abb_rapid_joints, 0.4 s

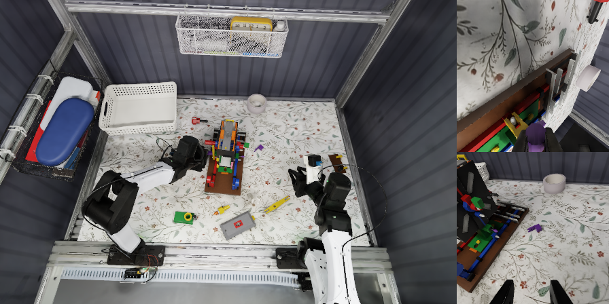R joints -10 38 28 -19 -31 -7, 267 -260 190, 82 39 -41, 36 -92 -15, 33. L joints -30 99 53 4 1 -105, 392 73 76, 63 -39 -67, 70 -7 71, 16. Camera -100 -15 981, 48 -1 -88, 2 -100 2
T_ROB_R: MoveAbsJ [-10.4,37.8,27.8,-19.0,-31.3,-6.9], vmax, fine, tool0;
T_ROB_R: g_MoveTo 33.3;
T_ROB_L: MoveAbsJ [-30.0,99.4,53.0,3.9,0.9,-105.3], vmax, fine, tool0;
T_ROB_L: g_MoveTo 15.5;

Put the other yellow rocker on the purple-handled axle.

T_ROB_R: MoveAbsJ [-4.3,44.8,36.1,-34.4,-16.5,7.7], vmax, fine, tool0;
T_ROB_R: g_MoveTo 33.6;
T_ROB_L: g_MoveTo 0.0;
